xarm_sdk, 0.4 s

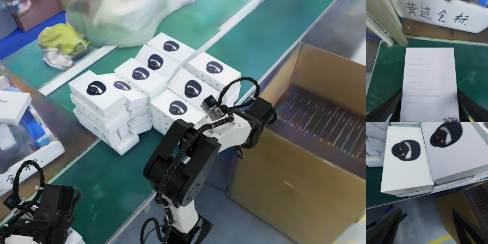R 113 -530 118, 68 -25 -68, -24 -96 12, 93. L 266 -28 103, 60 -1 -80, 9 -99 7, 79. Camera -203 -6 912, 40 -48 -78, -77 -63 -1
right.set_servo_cartesian([112.9, -529.6, 118.1, 170.3, -46.1, -6.9])
right.set_gripper_position(842)
left.set_servo_cartesian([266.2, -27.8, 103.4, 174.8, -36.7, 8.1])
left.set_gripper_position(713)

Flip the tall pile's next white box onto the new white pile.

right.set_servo_cartesian([118.4, -528.8, 91.4, 178.3, -45.1, -10.4])
right.set_gripper_position(846)
left.set_servo_cartesian([264.4, -23.4, 90.9, 180.4, -36.0, 5.8])
left.set_gripper_position(613)
